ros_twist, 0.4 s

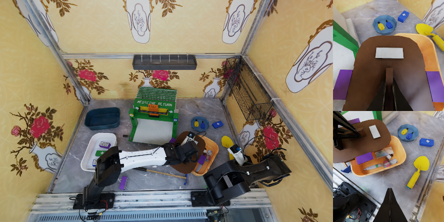R 136 -404 157, 56 36 -75, 54 -84 1, 0. L 232 -194 121, 56 -39 -73, -57 -82 0, 12. Camera -130 -64 895, 64 -2 -77, -2 -100 1

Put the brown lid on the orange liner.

right_twist: {linear: {x: 0.000, y: 0.000, z: 0.000}, angular: {x: 0.00, y: 0.00, z: 0.00}}
right_gripper: {position: 0.000}
left_twist: {linear: {x: -0.001, y: -0.164, z: -0.015}, angular: {x: -0.03, y: -0.04, z: -0.12}}
left_gripper: {position: 0.000}
